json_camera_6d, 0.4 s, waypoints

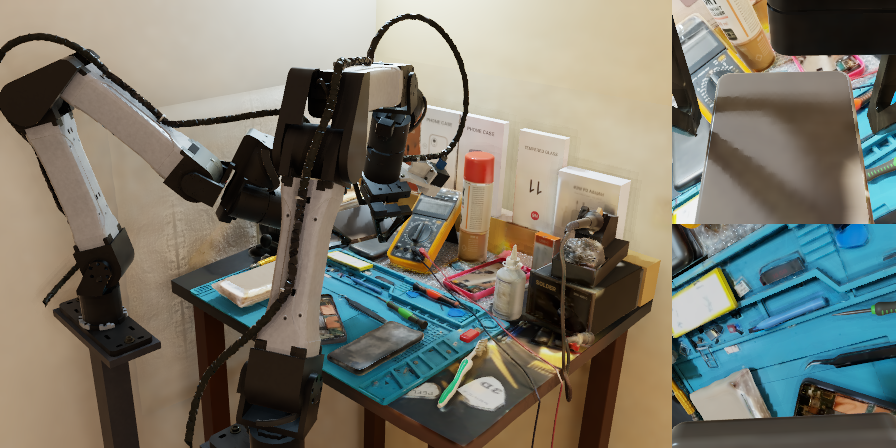R 61 -11 1186, -11 76 64, 30 63 -71, 93. L 0 3 1170, 79 22 56, 31 65 -69, 73. Camera 592, 0 -93 -38
{"right": {"position": [0.061, -0.011, 1.186], "rotation": [0.947, -0.116, 0.300, 0.303, 0.635, -0.711], "gripper": 0.093}, "left": {"position": [0.000, 0.003, 1.170], "rotation": [0.523, -0.727, -0.445, 0.310, 0.649, -0.695], "gripper": 0.073}}

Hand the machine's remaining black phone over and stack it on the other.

{"right": {"position": [0.061, -0.013, 1.187], "rotation": [0.949, -0.152, 0.278, 0.308, 0.645, -0.700], "gripper": 0.093}, "left": {"position": [0.000, 0.003, 1.170], "rotation": [0.523, -0.727, -0.445, 0.310, 0.649, -0.695], "gripper": 0.058}}
